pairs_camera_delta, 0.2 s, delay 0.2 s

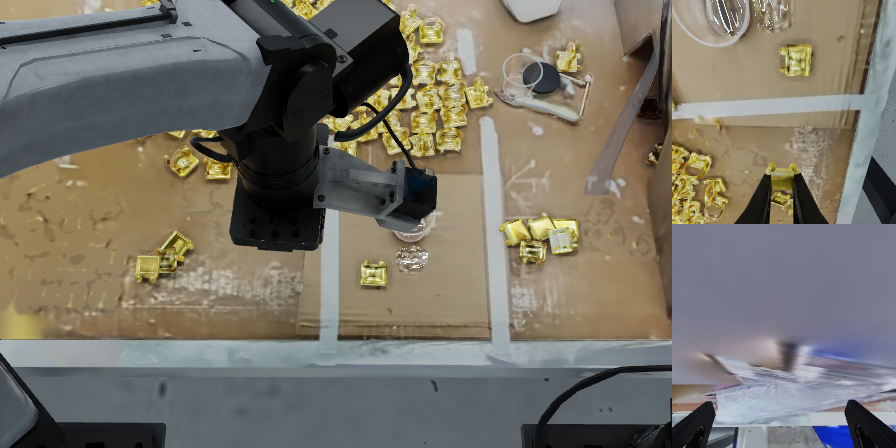R 534 9 523, 3 -51 86, 100 -1 -4, 95. L -40 5 726, 1 43 90, -9 90 -43, 17. Camera 721, -1 -43 -90

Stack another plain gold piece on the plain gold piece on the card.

R: position x=+0 y=+0 z=+0 grip=+1 | L: position x=+63 y=+13 z=-2 rotation rx=-0.1 ry=-2.5 rz=-3.8 grip=-7
